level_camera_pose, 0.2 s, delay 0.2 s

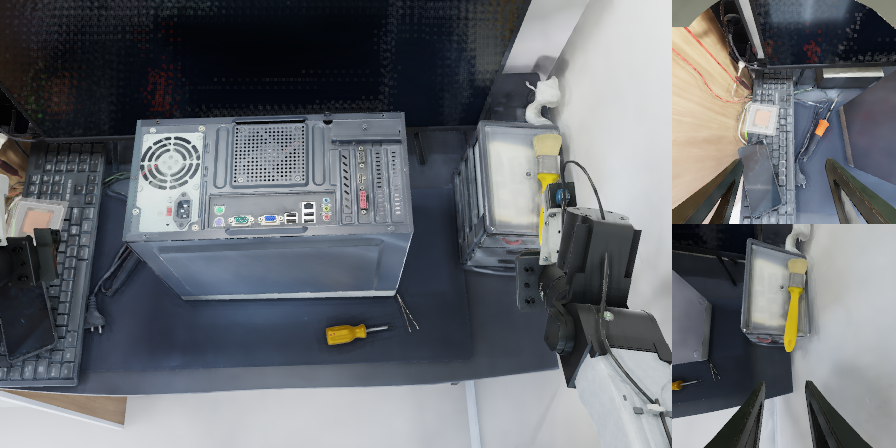R 275 716 238, 19 81 56, 98 -21 -2, 42. L -423 744 283, -4 74 67, 100 3 3, 87. Camera 952, 0 93 38, 100 0 0
R569679310519581556598479498042 L394686321496574567600503503087

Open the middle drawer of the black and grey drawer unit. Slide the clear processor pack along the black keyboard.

R569690310520578559597477498043 L390697324498571571600503500087
